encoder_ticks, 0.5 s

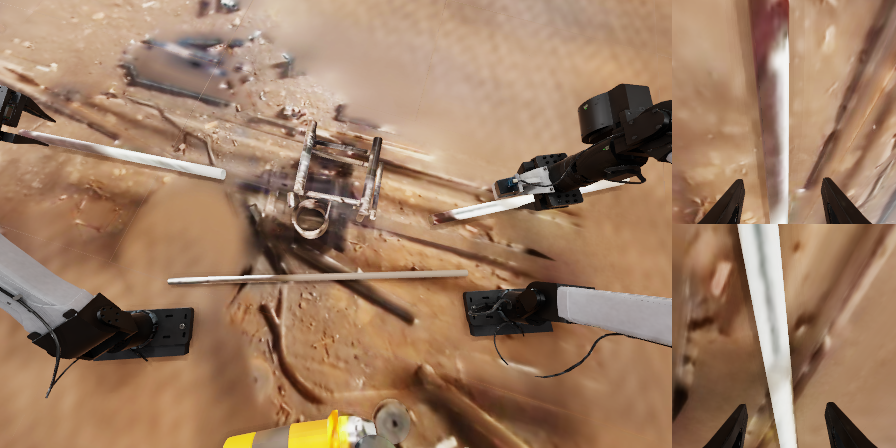R joints -9 85 55 -59 0 -104, 245 -439 78, 3 0 -100, 100 8 3, 58. L joints 32 144 137 -77 8 -44, 446 651 67, 15 -6 -99, 95 -25 16, 57. Camera 76 8 554, 24 -5 -97, -5 -100 3
1946,3014,2678,1381,2050,868,58,2413,3692,3607,1175,2138,1547,57

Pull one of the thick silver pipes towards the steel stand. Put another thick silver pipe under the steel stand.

1952,3028,2645,1404,2053,822,56,2412,3704,3614,1171,2130,1540,56
